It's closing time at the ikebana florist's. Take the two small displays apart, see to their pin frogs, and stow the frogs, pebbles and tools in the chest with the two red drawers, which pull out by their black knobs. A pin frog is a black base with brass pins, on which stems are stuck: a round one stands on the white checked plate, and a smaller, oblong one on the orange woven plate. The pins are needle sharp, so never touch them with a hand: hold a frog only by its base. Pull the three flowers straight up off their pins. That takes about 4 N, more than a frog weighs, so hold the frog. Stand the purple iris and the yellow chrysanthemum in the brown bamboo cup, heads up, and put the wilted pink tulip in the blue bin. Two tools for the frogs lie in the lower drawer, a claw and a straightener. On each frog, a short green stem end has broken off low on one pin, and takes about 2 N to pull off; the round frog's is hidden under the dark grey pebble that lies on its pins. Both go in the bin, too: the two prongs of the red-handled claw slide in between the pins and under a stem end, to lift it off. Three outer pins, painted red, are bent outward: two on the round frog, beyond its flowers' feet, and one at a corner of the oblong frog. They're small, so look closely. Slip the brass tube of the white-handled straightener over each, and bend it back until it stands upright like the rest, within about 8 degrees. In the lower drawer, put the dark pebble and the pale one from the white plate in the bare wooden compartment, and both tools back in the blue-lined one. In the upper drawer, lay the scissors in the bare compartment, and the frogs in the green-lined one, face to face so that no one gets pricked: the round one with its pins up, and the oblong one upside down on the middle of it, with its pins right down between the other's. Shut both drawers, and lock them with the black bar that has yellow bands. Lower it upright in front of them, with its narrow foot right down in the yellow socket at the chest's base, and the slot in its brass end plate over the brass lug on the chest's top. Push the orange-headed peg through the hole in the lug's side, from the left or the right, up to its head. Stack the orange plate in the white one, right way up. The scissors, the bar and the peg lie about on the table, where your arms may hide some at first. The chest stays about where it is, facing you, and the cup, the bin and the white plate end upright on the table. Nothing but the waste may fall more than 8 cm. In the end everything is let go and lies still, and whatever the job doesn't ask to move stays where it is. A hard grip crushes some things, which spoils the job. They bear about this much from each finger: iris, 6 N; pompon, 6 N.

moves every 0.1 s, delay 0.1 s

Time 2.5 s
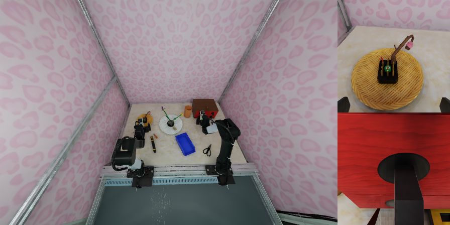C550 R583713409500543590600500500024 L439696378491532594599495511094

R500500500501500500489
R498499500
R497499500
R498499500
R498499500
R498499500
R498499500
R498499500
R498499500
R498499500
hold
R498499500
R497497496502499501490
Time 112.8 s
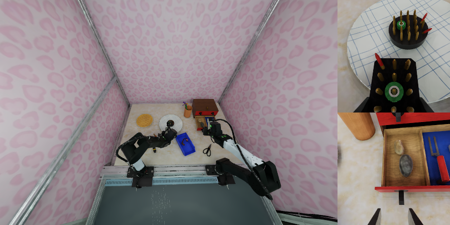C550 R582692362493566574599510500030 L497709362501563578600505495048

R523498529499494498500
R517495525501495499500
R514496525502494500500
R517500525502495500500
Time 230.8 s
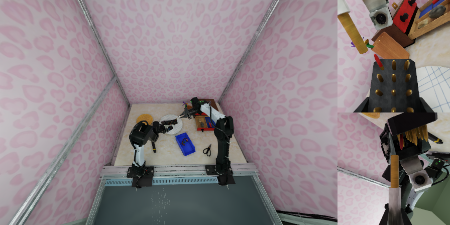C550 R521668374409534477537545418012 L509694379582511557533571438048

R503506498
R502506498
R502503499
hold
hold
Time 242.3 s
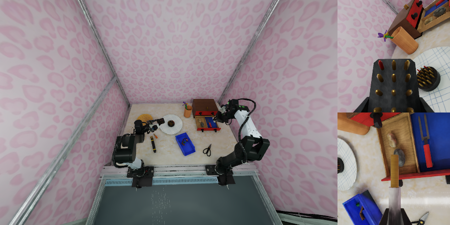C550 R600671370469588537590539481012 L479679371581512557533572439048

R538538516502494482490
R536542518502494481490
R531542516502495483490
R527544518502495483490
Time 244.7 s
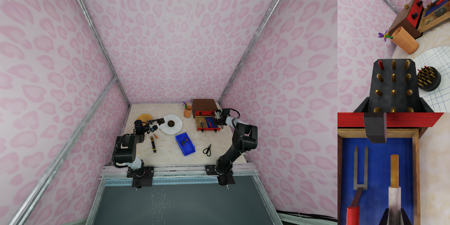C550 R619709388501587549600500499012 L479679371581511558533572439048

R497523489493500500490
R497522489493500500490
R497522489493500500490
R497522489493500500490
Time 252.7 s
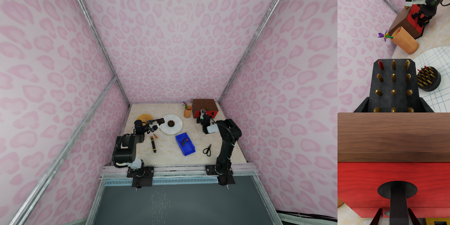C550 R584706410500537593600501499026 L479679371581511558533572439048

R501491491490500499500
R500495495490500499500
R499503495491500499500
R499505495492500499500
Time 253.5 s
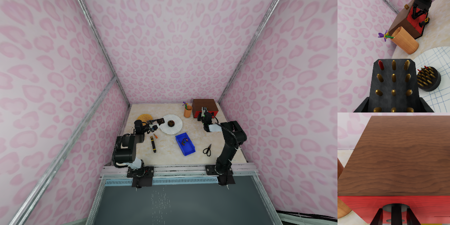C550 R584698410501537593600501499026 L479679371581511558533572439048

R499505495494500499480
R499506495495500500480
R499508495495500500490
R499509496496500500500
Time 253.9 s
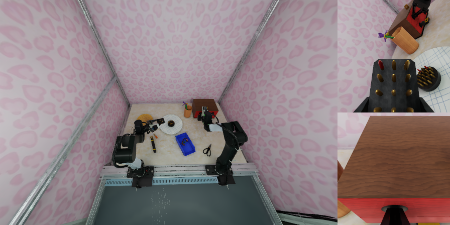C550 R584697410501539592600500499010 L479679371581511558533572439048

R499509496496500500500
R500508496496500500500
R500508496496500500490
R500508496497500500490
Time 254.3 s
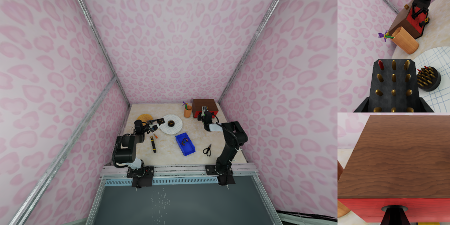C550 R584697410501540592600500499010 L479679371581511558533572439048

R500508496
R500508496
R500508496
R500508496
R500508496
R500507496
R500507496
R500507496
R500507497
R500507498
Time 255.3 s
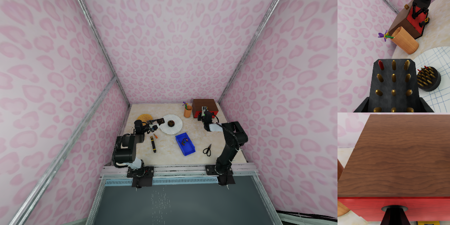C550 R584697409501540592600500499010 L479679371581511558533572439048

R500507498
R500507498
R500507498
R500506498
R500506498
R499505493
R499504489499500500490
R499504475
R499504465
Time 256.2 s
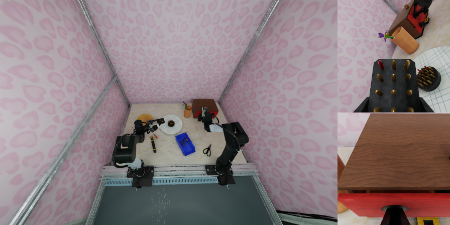C550 R584697407501540592600500499010 L479679371581511558533572439048

R499504471
R499505471
R500506468498501500490
R499506472
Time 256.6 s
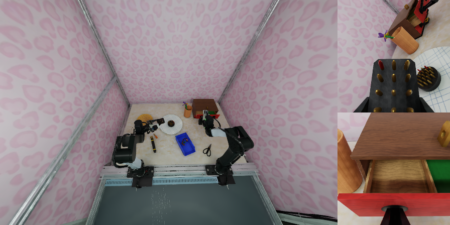C550 R584697396501540592600500499010 L479679371581511558533572439048

R500507469
R500508467497501499490
R500509471497501499490
R500509471496501499490
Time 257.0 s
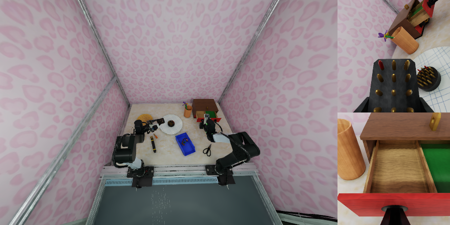C550 R584697386501540592600500499010 L479679371581511558533572439048

R500509474496501499490
R500510471496501499490
R501510478496501499490
R500509483496501499490
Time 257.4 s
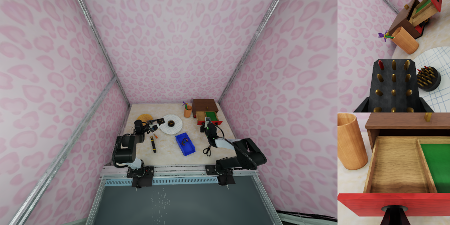C550 R584697377501540592600500499010 L479679371581511558533572439048

R499508485496500499490
R499508484497500499490
R499507486497500500490
R499507488497500500490
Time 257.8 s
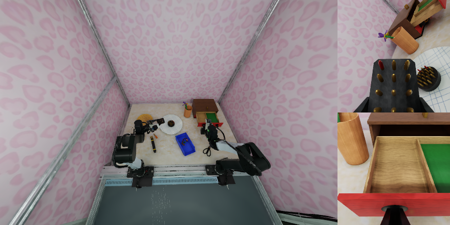C550 R584697373501539592600500498010 L479679371581511558533572439048

R498507489497500500490
R498506489
R498506489
R498506492
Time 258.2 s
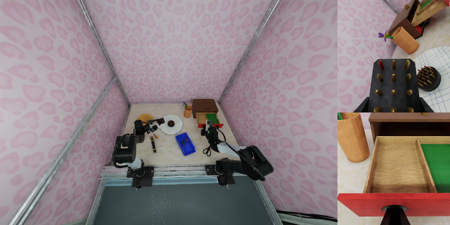C550 R584697370501539592600500498010 L479679371581511558533572439048

R498506495
R498506498
R498506498
R498506498
R498506498
R498506498
R498506498
R498506498
R498506498497499500520
R498506498497499500520
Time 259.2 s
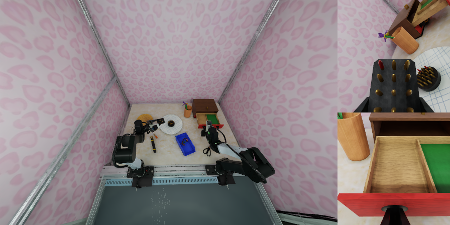C550 R584697368501540592600500498011 L479679371581511558533572439048

R498505498498499500517
R498489507504499501500
R499484503501500500500
R501487496495501499500
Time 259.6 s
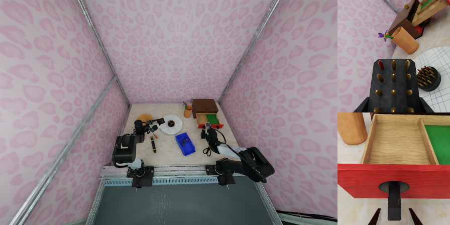C550 R584704365502548587600498499029 L479679371581511558533572439048

R501478493492501499500
R500472491492502499500
R494470491492501499500
R489473489491500498500
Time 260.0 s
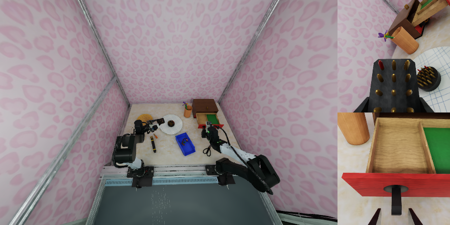C550 R583697363501553585600499500029 L479679371581511558533572439048

R476470491490497497500
R465464493490495497500
R462466500493495498540
R467475505495497498540
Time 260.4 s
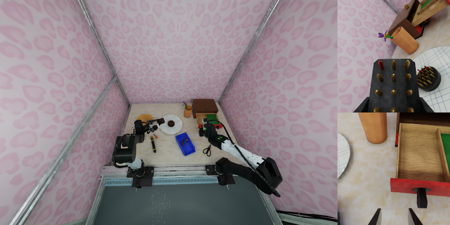C550 R571687361494561579600499509039 L479679371581511558533572439048

R473485508497498498540
R472484511499497499525
R467484514499496500515
R462487516497496500500
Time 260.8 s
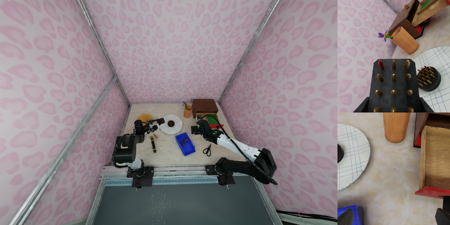C550 R559684362490567574599498516091 L479679371581511558533572439048

R460493516495496500500
R460499516495496500500
R460501517496495501500
R459502519496495501500
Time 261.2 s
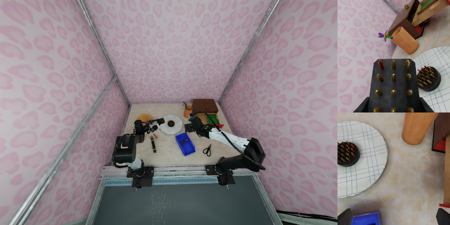C550 R546685366487572568598497521092 L479679371581511558533572439048

R471497515499496502500
R471498516499496502500
R470501518499496502500
R461504523498495502500
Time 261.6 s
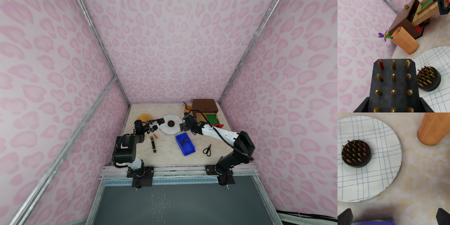C550 R537688369485576563597498526092 L479679371581511558533572439048

R460510524498495501500
R462512523498495501500
R464512523498495501500
R466511523498496501500
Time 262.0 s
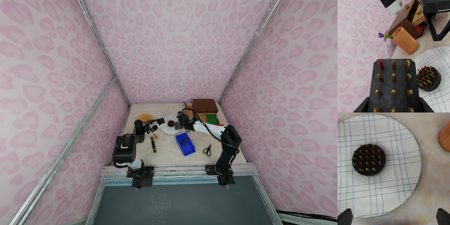C550 R525695376483579558595499530092 L479679371581511558533572439048

R470509521499496501500
R474507518499496500500
R479505515500496500500
R485500511501497500500
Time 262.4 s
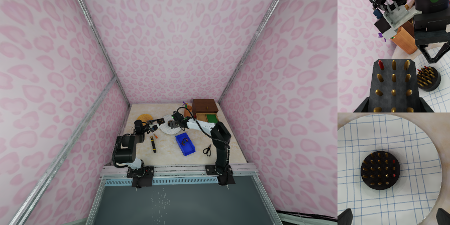C550 R517700381482581555595500532092 L479679371581511558533572439048

R488498509
R488497509501497500500
R487498511
R488499511
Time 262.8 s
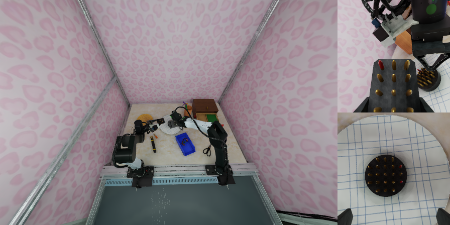C550 R514702383481582554594500533092 L479679371581511558533572439048

R490500509
R490499509
R489498510501497501500
R490496509502497501500
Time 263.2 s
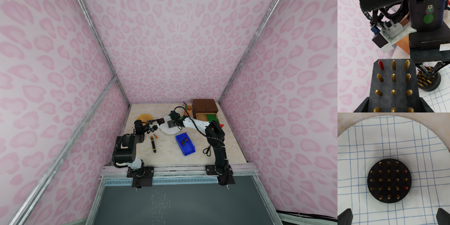C550 R511704384481582553594500533092 L479679371581511558533572439048

R492495507502498501500
R495495506
R495494506
R495494506
R495494506
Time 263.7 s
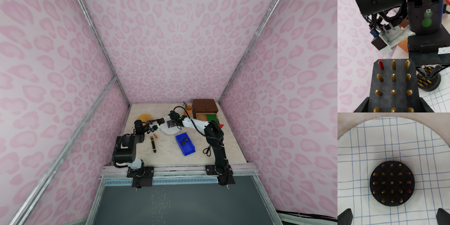C550 R510704385480583553594501534092 L479679371581511558533572439048

R496495505
R498497503
R499499502
hold
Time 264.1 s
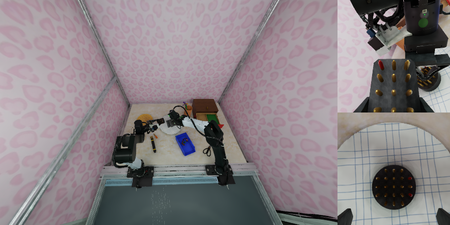C550 R509703386480582554594500535092 L479679371581511558533572439048

hold
R500499502
R500498502
R500498502
R500498502
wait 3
R497508508
R495516515502500502500
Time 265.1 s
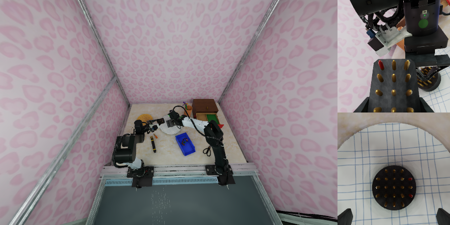C550 R509703386479582554594500535092 L479679371581511558533572439048

R495517514
R498521512
R500518511500501500500
R499518510
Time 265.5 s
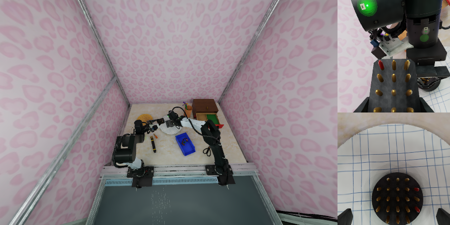C550 R507708390478581555593501536092 L479679371581511558533572439048

R500517509
R500513507
R501510507
R501506506
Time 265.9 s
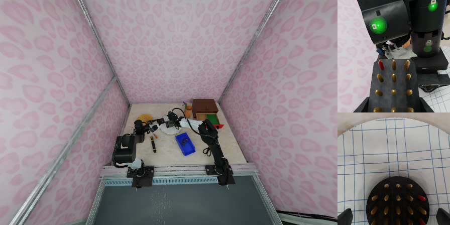C550 R506714391479581554593500536092 L479679371581511558533572439048

R501507506500500500500
R502508505
R502510505
R503510504499501499500
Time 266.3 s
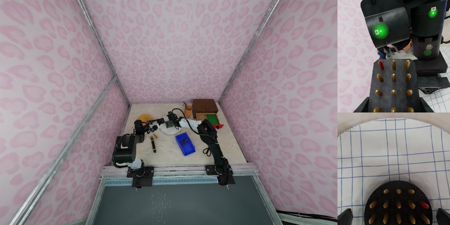C550 R506715393479581555593500536092 L479679371581511558533572439048

R503507503
R503504502
R504502501
R504502501
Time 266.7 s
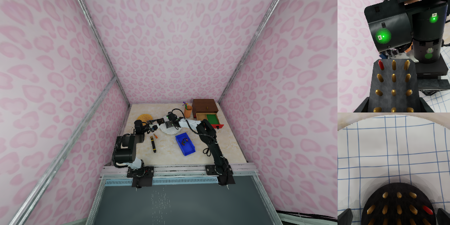C550 R505717393479581555593500536092 L479679371581511558533572439048

R504502501
R504502501
R503502501499500500471
R502502500499500500471
R501502499499500500485
R501502499499500499489
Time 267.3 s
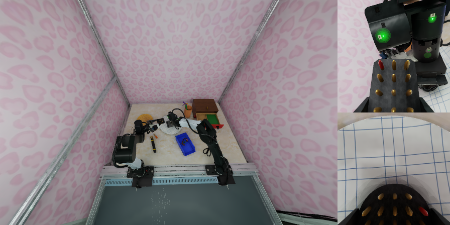C550 R506717394479581555594500535075 L479679371581511558533572439048

R501502499499500499489
R501502499499500499489
R501502499
R501502499
R501502499
R501502499
R501502499
R501502499
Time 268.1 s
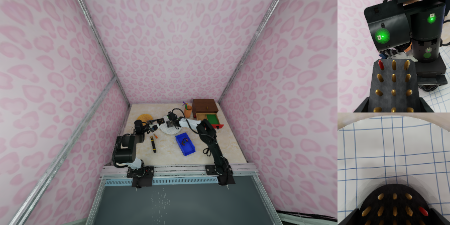C550 R506717394480581554594500535075 L479679371581511558533572439048

hold
hold
hold
hold
R501502499
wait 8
R502497497
R504494495498500498490
R509484495498502498490
R514473494498504498490
R530461490499509499490
R546448486500514499490
R556435485502517501490
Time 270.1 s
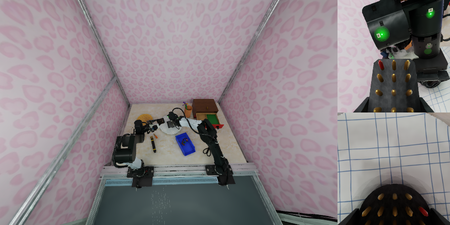C550 R511717391485585550595498533075 L479679371581511558533572439048

R539437495506514503490
R535432497509513504490
R539435495509514504490
R550436489507516503490
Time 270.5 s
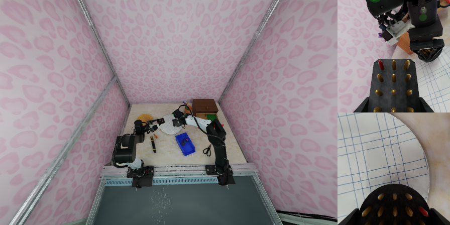C550 R525705387493587549598496521075 L479679371581511558533572439048

R553437494508518503490
R549440498509517503490
R545448498509516502490
R530463497507511502490
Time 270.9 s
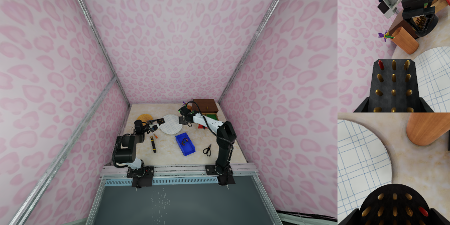C550 R540692384500586550600497506075 L479679371581511558533572439048

R532465498507512502490
R535464499508513502490
R543460500509515502490
R548457502510516502490
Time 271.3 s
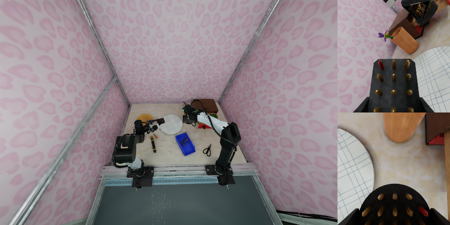C550 R550689383506587549600496495075 L479679371581511558533572439048

R548458503511516502490
R548462503511516502490
R548467503510517501490
R548469505510517501490
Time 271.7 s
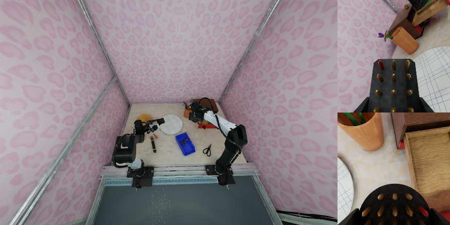C550 R564683384513586549598497480075 L479679371581511558533572439048

R548470507510517501490
R548473509511517501490
R548475511512518500490
R547476513513518500490
